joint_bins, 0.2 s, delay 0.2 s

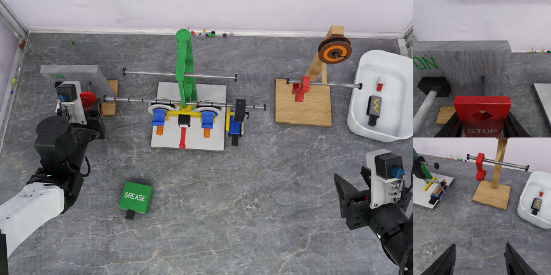R joints 0 45 38 -26 -12 -8, 284 -267 216, 82 22 -53, 26 -97 0, 50. L joints -3 99 41 38 -3 -2, 467 294 119, 93 2 -36, 2 -100 0, 44. Camera 142 2 817, 33 1 -94, 3 -100 0

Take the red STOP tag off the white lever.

128 128 128 128 128 128 140 128 131 130 128 128 128 102
